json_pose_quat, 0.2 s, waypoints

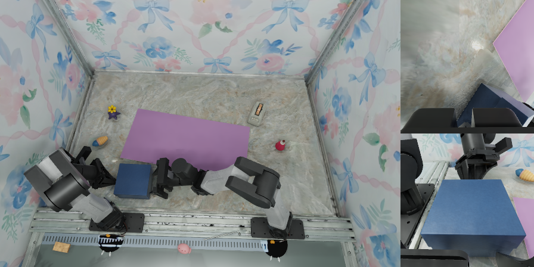R 149 181 23, 0 94 -35, 100 0 0, 74. L 145 329 30, 22 -60 -77, 53 -59 60, 0. Camera -125 0 976, 47 0 -88, 4 -100 2
{"right": {"position": [0.149, 0.181, 0.023], "rotation": [0.401, -0.582, -0.581, -0.403], "gripper": 0.074}, "left": {"position": [0.145, 0.329, 0.030], "rotation": [0.336, 0.893, 0.300, 0.008], "gripper": 0.000}}

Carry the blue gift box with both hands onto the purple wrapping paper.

{"right": {"position": [0.148, 0.186, 0.020], "rotation": [0.399, -0.588, -0.580, -0.399]}, "left": {"position": [0.146, 0.322, 0.033], "rotation": [0.340, 0.890, 0.303, 0.011]}}
